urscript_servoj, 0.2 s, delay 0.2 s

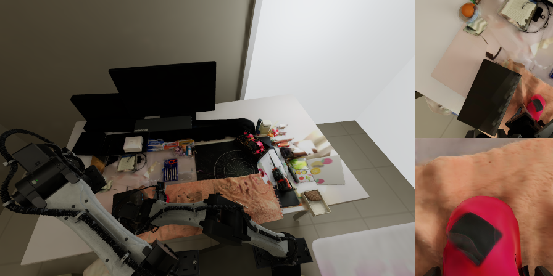R joints 75 138 113 -56 29 82, 208 251 22, 50 1 -87, -14 -99 -9, 71. L joints 47 77 98 -84 6 12, 198 401 299, 38 26 -89, 56 -83 -1, 17. Camera -49 63 804, 62 -4 -79, -9 -100 -2
servoj([1.3081, 2.4120, 1.9749, -0.9772, 0.5016, 1.4311]) # right
rq_move(63) # right
servoj([0.8277, 1.3380, 1.7075, -1.4748, 0.0999, 0.2142]) # left
rq_move(209) # left

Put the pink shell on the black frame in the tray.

servoj([1.3040, 2.4060, 1.9524, -0.9497, 0.4955, 1.4204]) # right
rq_move(60) # right
rq_move(210) # left
